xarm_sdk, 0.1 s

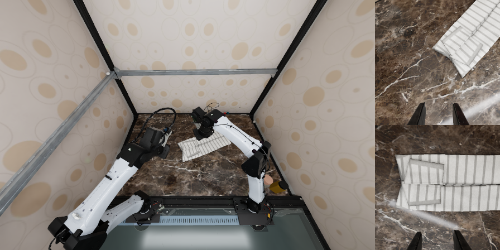R 346 -19 192, 23 12 -97, 38 -93 -2, 36. L 251 182 236, 55 -25 -80, -45 -89 -4, 31. Camera -57 63 797, 64 0 -77, -1 -100 0
right.set_servo_cartesian([346.1, -19.5, 192.4, -178.7, -14.7, 21.9])
right.set_gripper_position(324)
left.set_servo_cartesian([250.6, 182.1, 235.7, -177.5, -36.9, -28.5])
left.set_gripper_position(277)

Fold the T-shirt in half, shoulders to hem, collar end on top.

right.set_servo_cartesian([350.2, -12.0, 217.3, -179.8, -20.6, 20.7])
right.set_gripper_position(330)
left.set_servo_cartesian([244.1, 189.5, 233.7, -179.3, -34.2, -26.1])
left.set_gripper_position(287)
